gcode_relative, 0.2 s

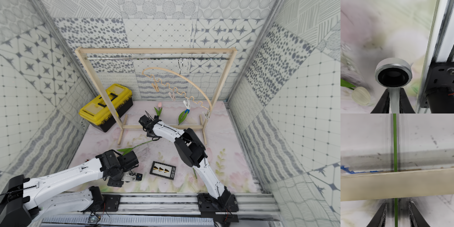R 400 38 15, 40 -1 -92, -7 -100 -2, 33. L 103 205 66, 1 17 -99, -100 7 0, 16. Camera -40 -58 794, 63 0 -78, 0 -100 0

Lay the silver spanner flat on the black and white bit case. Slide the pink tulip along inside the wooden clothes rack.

T1 G91 G1 X-0.1 Y-0.2 Z0.5 A0.0 B0.1 C0.2 S33.6
T2 G91 G1 X0.0 Y0.0 Z0.0 A0.0 B0.0 C0.0 S0.0
